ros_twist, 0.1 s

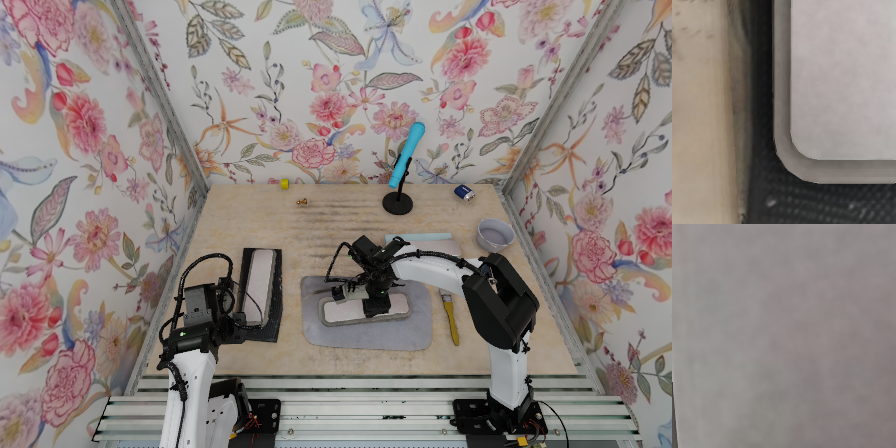R 267 -14 30, -3 18 -98, 99 12 -1, 57. L 187 330 93, 49 1 -87, 2 -100 0, 38. Camera -124 67 863, 64 1 -77, 0 -100 -1

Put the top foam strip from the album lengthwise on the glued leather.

right_twist: {linear: {x: 0.000, y: 0.000, z: 0.000}, angular: {x: 0.00, y: 0.00, z: 0.00}}
right_gripper: {position: 0.052}
left_twist: {linear: {x: 0.000, y: 0.000, z: 0.000}, angular: {x: 0.00, y: 0.00, z: 0.00}}
left_gripper: {position: 0.038}
